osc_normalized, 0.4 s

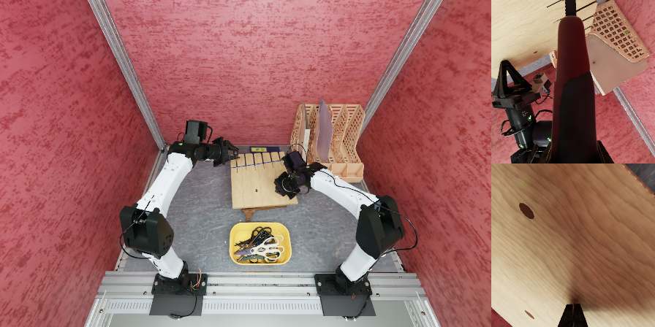R 339 -79 134, 24 36 -90, -67 -61 -43, 0. L 398 95 309, 35 -80 -49, 87 8 49, 31. Camera -121 62 885, 63 0 -77, 0 -100 0

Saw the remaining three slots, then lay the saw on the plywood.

[-0.003, -0.003, 0.000, -0.008, 0.008, 0.011, 1.00, 0.007, 0.001, 0.004, 0.000, 0.000, 0.000, 1.00]
